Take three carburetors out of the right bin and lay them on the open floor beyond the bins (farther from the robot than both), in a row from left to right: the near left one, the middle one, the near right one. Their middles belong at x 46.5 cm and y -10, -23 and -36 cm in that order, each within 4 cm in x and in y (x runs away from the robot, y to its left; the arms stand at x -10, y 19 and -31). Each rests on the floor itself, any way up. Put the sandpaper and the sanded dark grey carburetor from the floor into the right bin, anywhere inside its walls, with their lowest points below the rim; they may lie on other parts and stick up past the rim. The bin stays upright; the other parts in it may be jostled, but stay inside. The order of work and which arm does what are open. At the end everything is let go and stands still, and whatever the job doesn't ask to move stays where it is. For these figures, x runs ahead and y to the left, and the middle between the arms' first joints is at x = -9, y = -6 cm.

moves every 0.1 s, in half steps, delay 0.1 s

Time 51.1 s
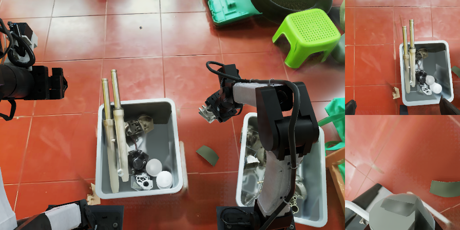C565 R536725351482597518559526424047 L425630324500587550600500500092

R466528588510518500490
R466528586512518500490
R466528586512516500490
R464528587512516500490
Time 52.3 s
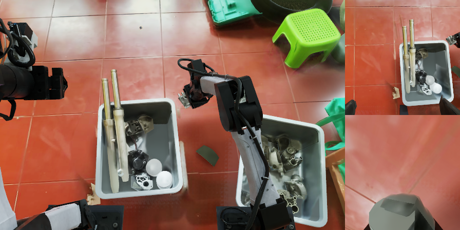C565 R517754381485596523544527414047 L425630324500587550600500500092

R481504557512510500490
R484498554512510498490
R484498554512508498490
R487498547510508498490
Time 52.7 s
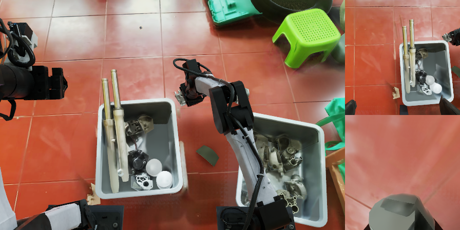C565 R514758385486596524541528413047 L425630324500587550600500500092

R489496539510506498490
R495494536510504498490
R496490533510504498490
R496490531510504498490
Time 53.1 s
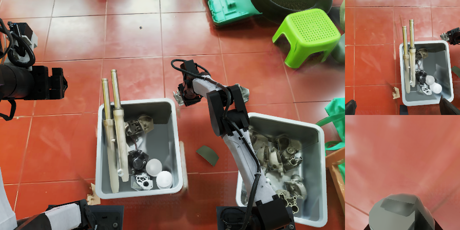C565 R513762387486596524539528412047 L425630324500587550600500500092

R496490531510504498490
R496490531510502498490
R496486529510502498490
R498486523508502498490
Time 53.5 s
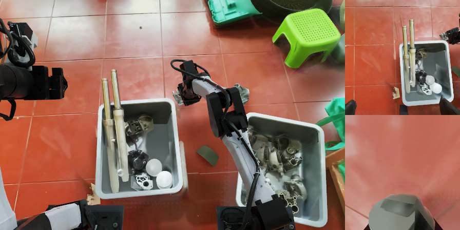C565 R512763388486596526539529412047 L425630324500587550600500500092

R500486518507502497490
R500486518507502497490
R500486518507502497490
R500488518506502497490
R500488518506502499490
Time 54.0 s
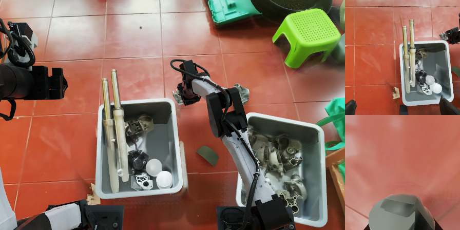C565 R512764389487596526539529413047 L425630324500587550600500500092

R499488515
R500488510
R500488510
R498488509
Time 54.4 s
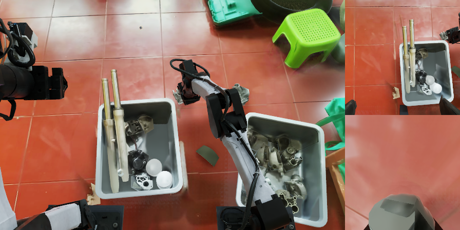C565 R512763389487596527538530412047 L425630324500587550600500500092

R498490509
R498490509
R498490509
R499492506
R499494504
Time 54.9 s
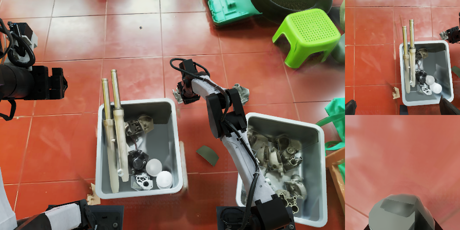C565 R512763390487595528538530413047 L425630324500587550600500500092

R498496502
R498496502
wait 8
R500498500500500500520
R500498500500500500520
R500498502500500500518
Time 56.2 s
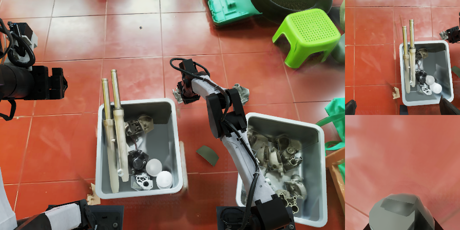C565 R512762391487595528538531413056 L425630324500587550600500500092

R501502496
R503504493
R504506491
R503472493
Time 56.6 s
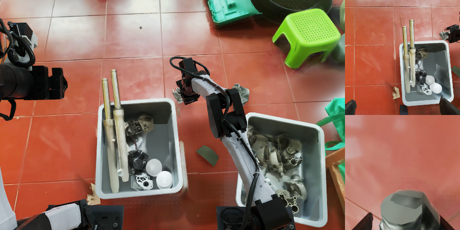C565 R512762392487595530538532413065 L425630324500587550600500500092

R503438495
R504412491499492496500
R507400484501482494500
R515440460498468488500
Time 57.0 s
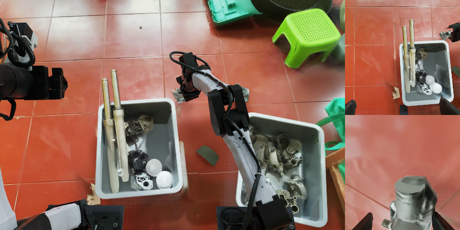C565 R512751392487595529539532414065 L425630324500587550600500500092

R523486440497456482500
R528524425494450479500
R531536421491446475500
R528528425493444477500
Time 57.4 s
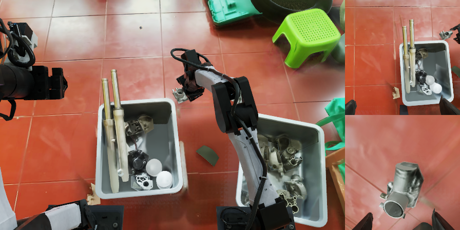C565 R514745384488596526556529422065 L425630324500587550600500500092

R526514434496442478500
R527508438498442480500
R526508436498440480500
R528512433496440480500
